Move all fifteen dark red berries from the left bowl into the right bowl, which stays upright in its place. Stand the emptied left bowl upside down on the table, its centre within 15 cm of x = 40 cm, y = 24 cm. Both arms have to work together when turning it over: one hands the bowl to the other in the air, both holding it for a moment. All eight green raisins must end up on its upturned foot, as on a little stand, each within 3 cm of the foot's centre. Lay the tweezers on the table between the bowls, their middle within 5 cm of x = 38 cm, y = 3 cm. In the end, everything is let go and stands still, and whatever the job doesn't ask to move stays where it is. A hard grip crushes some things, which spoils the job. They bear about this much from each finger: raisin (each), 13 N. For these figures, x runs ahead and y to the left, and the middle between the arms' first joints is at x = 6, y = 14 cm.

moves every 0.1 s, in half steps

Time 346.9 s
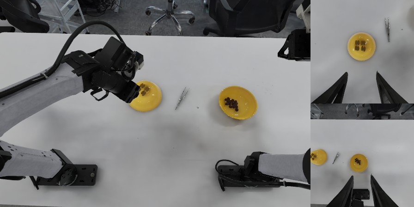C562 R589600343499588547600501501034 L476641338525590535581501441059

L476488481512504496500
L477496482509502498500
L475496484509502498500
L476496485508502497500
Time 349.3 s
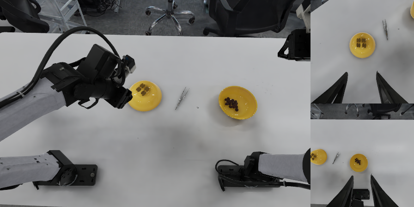C562 R589600343499588547600501501034 L472638334529586541580502439059

hold
hold
hold
hold
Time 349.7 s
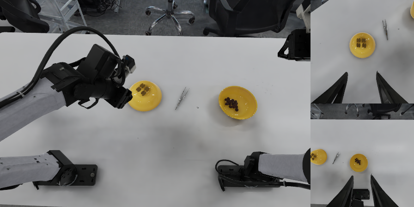C562 R589600343499588547600501501034 L472638334529586541580502439059

done
